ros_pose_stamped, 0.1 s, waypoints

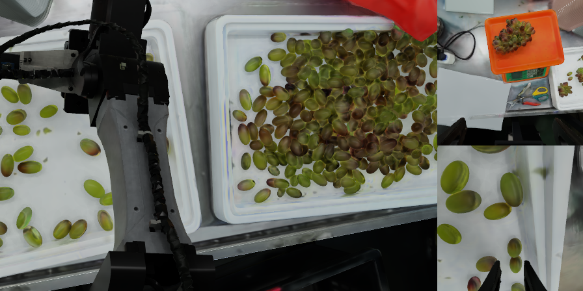R 449 -276 51, 15 -3 -99, 98 -9 15, 27. L 275 254 385, 47 -1 -88, 0 -100 2, 93. Camera 377 -51 1054, -4 -38 -92, -4 -92 39
right_pose: {position: {x: 0.4488, y: -0.2762, z: 0.0511}, orientation: {x: 0.736, y: 0.673, z: 0.044, w: 0.062}}
right_gripper: {position: 0.0270}
left_pose: {position: {x: 0.2752, y: 0.2536, z: 0.3852}, orientation: {x: 0.970, y: 0.003, z: 0.242, w: 0.008}}
left_gripper: {position: 0.0932}

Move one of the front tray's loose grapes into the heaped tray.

right_pose: {position: {x: 0.4470, y: -0.2740, z: 0.0502}, orientation: {x: 0.735, y: 0.674, z: 0.046, w: 0.052}}
right_gripper: {position: 0.0268}
left_pose: {position: {x: 0.2752, y: 0.2535, z: 0.3852}, orientation: {x: 0.970, y: 0.003, z: 0.242, w: 0.008}}
